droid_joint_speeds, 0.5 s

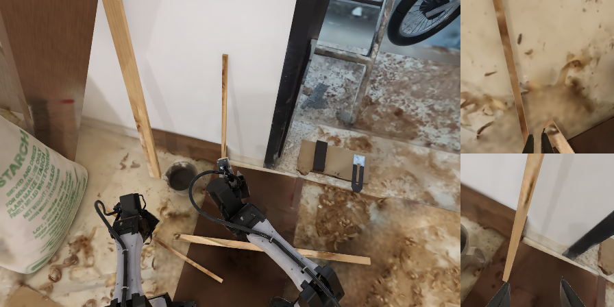R joints 43 94 82 -29 36 10, 398 4 265, 85 -1 -53, 14 -96 24, 41. L joints 15 77 56 -53 1 -38, 265 300 123, 26 6 -96, 78 -61 17, 5. Camera 0 -1 1186, 46 1 -89, 0 -100 -1

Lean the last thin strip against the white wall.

[-0.15, -0.26, -0.29, -0.28, -0.46, -0.45, 0.55, -0.01, 0.07, 0.02, -0.08, -0.01, -0.08, 0.85]
